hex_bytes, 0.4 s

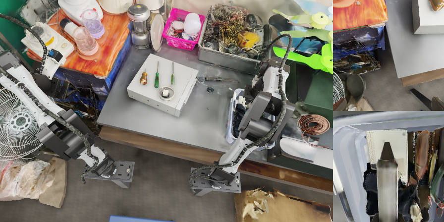R 392 765 454, 2 100 5, 95 -1 -32, 19. L -368 603 427, 26 82 51, 90 -2 -42, 92. Camera 884, 2 88 47, 100 -2 0

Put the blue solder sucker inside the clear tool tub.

7F781E9A77FE80D7EBF1B80080080080080080000B
